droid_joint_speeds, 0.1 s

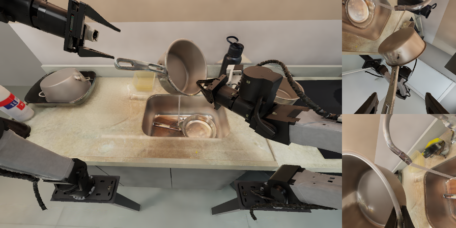R joints 38 62 29 22 -1 70, 290 -76 400, 76 63 -19, 8 -37 -92, 8. L joints -1 86 107 -91 58 -49, 263 165 550, 17 -85 -49, 51 -35 78, 62. Camera -83 1 712, 61 4 -79, 4 -100 -2

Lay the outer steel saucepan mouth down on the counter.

[0.22, 0.67, -0.01, 0.95, 0.25, 0.13, 1.00, 0.03, 0.03, 0.00, -0.04, 0.23, -0.08, 0.34]
